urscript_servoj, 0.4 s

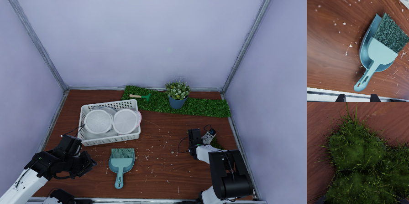R joints 7 90 31 -2 34 44, 311 -364 17, 46 -52 -72, -74 -68 1, 72. L joints -24 48 44 -64 13 -62, 146 200 135, 25 -35 -90, 53 -73 43, 29. Camera -107 -77 907, 63 1 -77, 2 -100 0
servoj([0.1200, 1.5794, 0.5481, -0.0330, 0.5991, 0.7766]) # right
rq_move(59) # right
servoj([-0.4131, 0.8425, 0.7648, -1.1211, 0.2251, -1.0829]) # left
rq_move(175) # left

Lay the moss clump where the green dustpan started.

servoj([0.1200, 1.5794, 0.5481, -0.0330, 0.6017, 0.7782]) # right
rq_move(8) # right
rq_move(173) # left
